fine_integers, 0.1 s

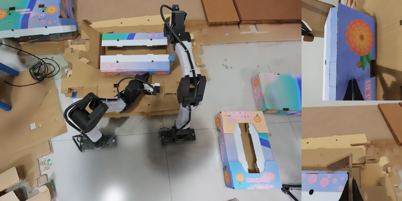R 559 -223 290, 84 -3 -54, -4 -100 -1, 3. L 342 -77 154, 82 -53 -22, -27 0 -96, 0. Camera -151 -29 1017, 36 -6 -93, -8 -100 3
55864,-22274,28987,27494,-564,14941,280,34219,-7668,15407,-11469,17887,-15455,0

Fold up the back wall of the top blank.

55871,-22274,28999,27490,-561,14948,0,34842,-8085,15297,-11311,17880,-15329,0
